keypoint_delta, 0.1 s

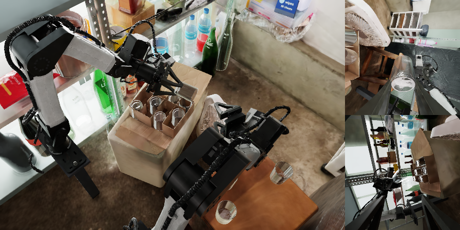R 142 717 482, -46 27 84, 7 96 -27, 75. L 16 724 593, 89 37 -26, 37 -93 -6, 46. Camera 960, 0 83 56, 100 0 0

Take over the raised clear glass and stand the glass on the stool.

R492480510489453484485468516 L513482494485486479529403476
